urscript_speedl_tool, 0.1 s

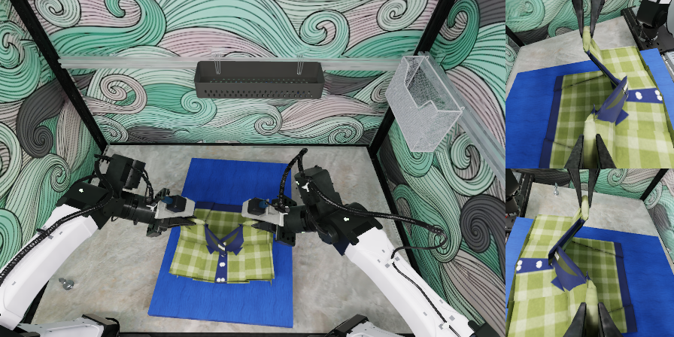R 15 607 340, -78 58 24, 11 -25 96, 11. L -143 611 349, 83 55 8, -7 23 -97, 11. Camera 885, 1 77 64, 100 -1 0

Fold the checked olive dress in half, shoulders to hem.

speedl(in_tool([-0.072, 0.068, 0.050, 0.25, 0.01, 0.27]), a=5) # right
rq_move(255) # right
speedl(in_tool([-0.072, -0.078, 0.043, -0.23, 0.00, -0.29]), a=5) # left
rq_move(255) # left
